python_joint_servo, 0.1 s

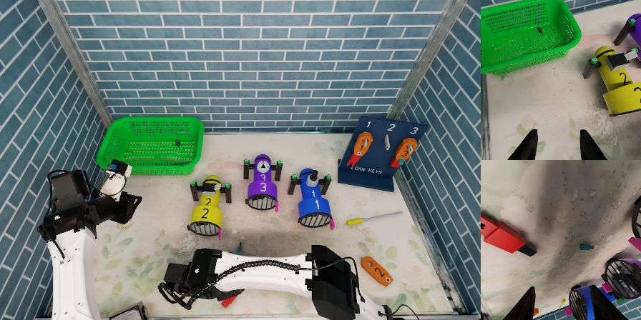R joints 80 127 109 -82 28 -24, 141 67 89, 42 -23 -88, 88 32 34, 56. L joints 24 63 60 -48 30 32, 295 340 226, 69 -24 -68, -33 -94 0, 40. Camera -106 45 886, 63 0 -78, -1 -100 0
right.servo_j([1.401, 2.213, 1.894, -1.423, 0.483, -0.416])
right.gripper.move(0.056)
left.servo_j([0.424, 1.105, 1.048, -0.842, 0.526, 0.561])
left.gripper.move(0.040)

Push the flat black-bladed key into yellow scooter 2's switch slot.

right.servo_j([1.433, 2.237, 1.892, -1.481, 0.411, -0.552])
